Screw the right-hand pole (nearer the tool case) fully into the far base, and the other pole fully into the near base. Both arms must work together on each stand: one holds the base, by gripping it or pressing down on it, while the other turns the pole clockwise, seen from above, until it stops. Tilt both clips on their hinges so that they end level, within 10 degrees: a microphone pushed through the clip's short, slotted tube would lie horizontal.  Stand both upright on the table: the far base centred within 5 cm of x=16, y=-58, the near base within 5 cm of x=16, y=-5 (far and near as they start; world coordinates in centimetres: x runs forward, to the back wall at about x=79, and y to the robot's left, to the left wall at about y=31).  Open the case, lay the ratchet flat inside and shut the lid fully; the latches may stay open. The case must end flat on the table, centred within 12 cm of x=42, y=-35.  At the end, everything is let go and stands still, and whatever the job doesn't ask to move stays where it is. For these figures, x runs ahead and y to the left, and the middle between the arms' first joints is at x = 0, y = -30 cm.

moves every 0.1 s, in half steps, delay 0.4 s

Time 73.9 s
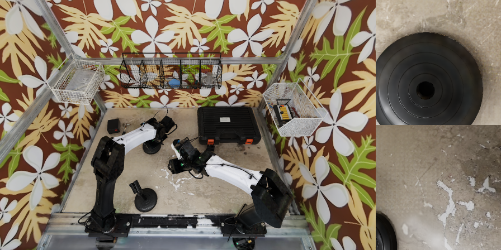C552 R479692337446580524580542542055 L446706380466588532569500573079

R538480539476546495500
R540480538476546495500
R542484534478546496500
R543486533478546496500
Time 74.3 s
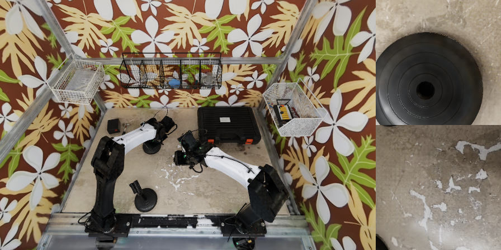C552 R486692344455586524589541517051 L446706380466588532569500573079

R547492528478546494500
R546494526478546494500
R546496523481546494500
R550496521481548494500
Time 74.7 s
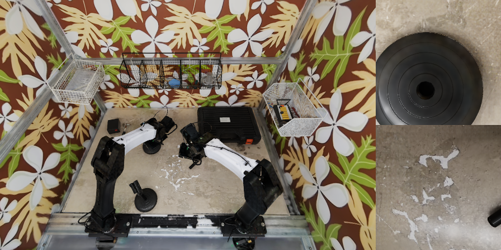C552 R493692350465591522592537491051 L446706380466588532569500573079

R550496521481548494500
R549496524481548494500
R549498524481548491500
R551500523481548491500
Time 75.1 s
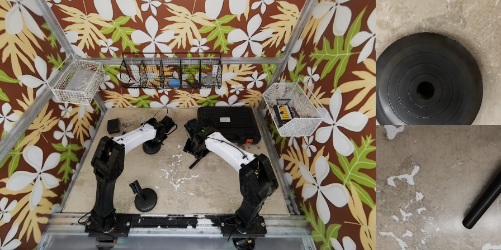C552 R501694354475595518589530466051 L446706380466588532569500573079

R551500520481548491500
R552498521483548490500
R552498521482548488500
R551500520482548488500
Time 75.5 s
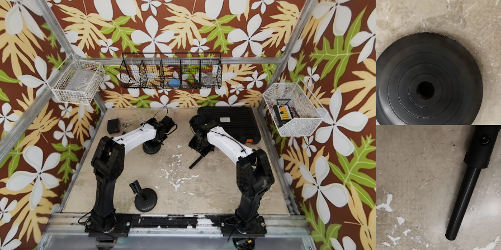C552 R509697358483598512579520443051 L446706380466588532569500573079

R536496509487534492500
R527504503491528494500
R520506500494520495500
R515512504495518496500
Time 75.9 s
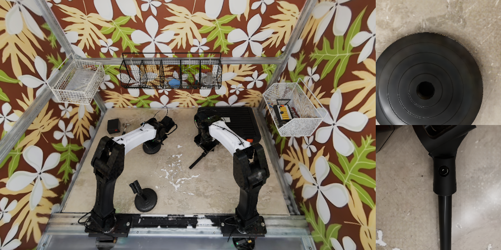C552 R517699363491599506564510424051 L446706380466588532569500573079

R514510505495514496500
R508508504498510497500
R505506504499506498500
R502508503
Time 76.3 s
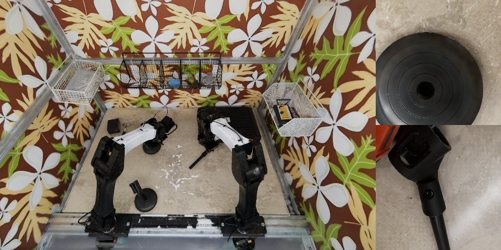C552 R522701364495600501554504416051 L446706380466588532569500573079

R502512503
R503516500
R503514500
R503508500
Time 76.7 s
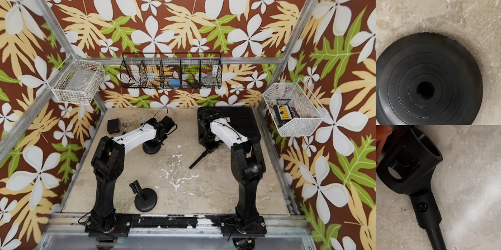C552 R523704364496600499551502414051 L446706380466588532569500573079

hold
hold
hold
hold
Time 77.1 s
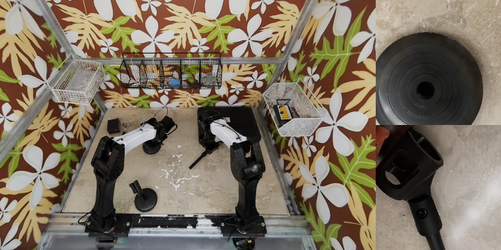C552 R523706364496600499550501414051 L446706380466588532569500573079

hold
hold
hold
R491504494 L487504507500496500500
R480510490 L472510513500492500500
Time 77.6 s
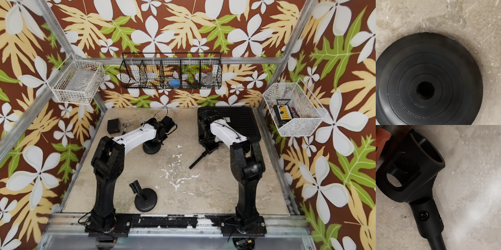C552 R523706365496600500550502413051 L446706380466588532569500573079

R468518486500502500500 L453516524500488500500
R458522486 L442522529500484500500
R453528487503500500495 L437526533500484500500
R459534490503498500495 L439528534500484500500
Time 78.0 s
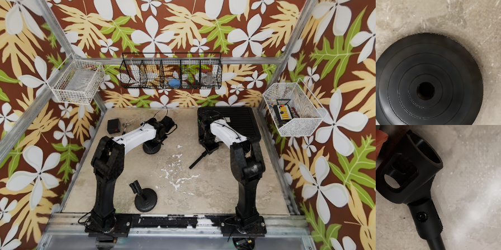C552 R523707364496600499549501413051 L445706381466588532568500573079

R472542495 L446526534502486499500
R478544501 L451524535502488499500
R484544505 L467526529502494499500
R485540506 L479528525503496498500
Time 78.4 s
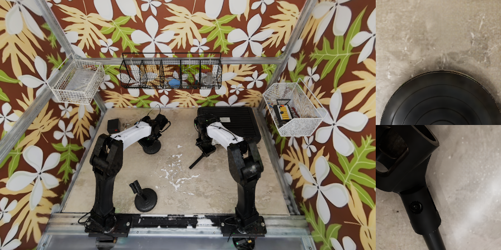C552 R519710362497600499548501412048 L435710385462588528560501580079

R486534508 L492530516
R487530507 L498534511
R487518507 L499534506
R488510504 L497536502
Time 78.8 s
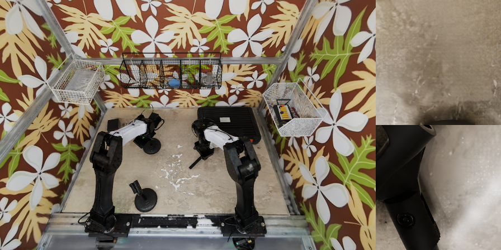C552 R518717360497600498547500412047 L426714389460588524554502584079

R490504503 L496530498
R490502500 L496520498
R490502497 L499514496
R490502497 L499512496
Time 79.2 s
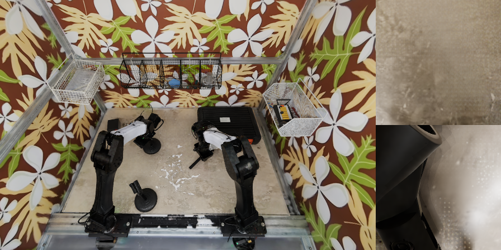C552 R517721361497600499547501412047 L425718391460588525553499585079

R490502497 L509512489
R492502499 L519512482
R492502499 L532512472
R490502497 L542512462
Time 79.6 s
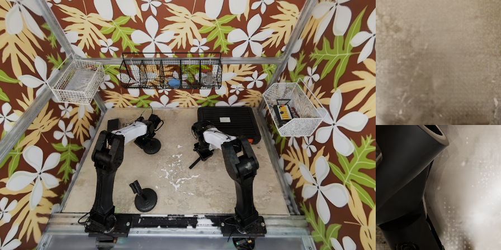C552 R517721361497600500547501412047 L425719391461588526553499585079

R490502497 L551510458
R490502497 L555508453
R490502497 L556510447493500497500
R490502497 L556510445492500496500
R492502499 L557512442491500494500
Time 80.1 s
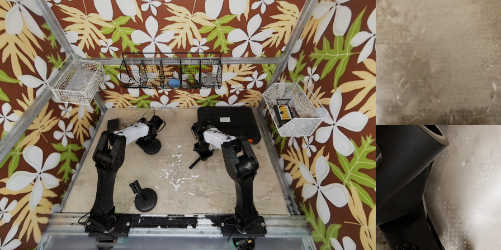C552 R517722362497600500547501412047 L428720390460588527554499584079

R494500499 L558512441490498493500
L557512442490498493500
L551514444490498493500
L538514453489498491500
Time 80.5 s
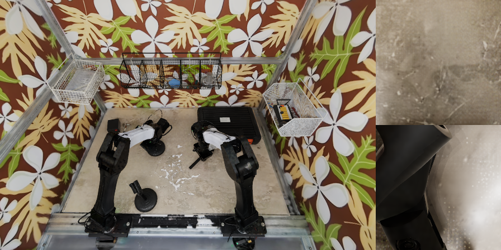C552 R516722361497600500548502412047 L435719386458586529554499584079

L527516463489498491500
L519516469487500489500
L519516469487500489500
L515502472487500489500
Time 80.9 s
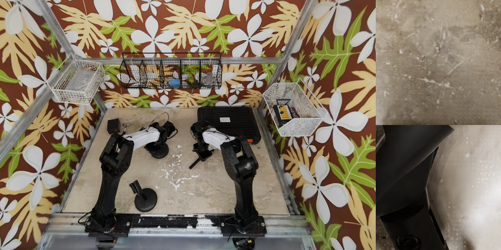C552 R516722361497600500548502412047 L441719382456585530554498584079

L508490474487500489500
L505472476486502488500
L502456479483506487500
L502444479483512483489
L500432483483518480489
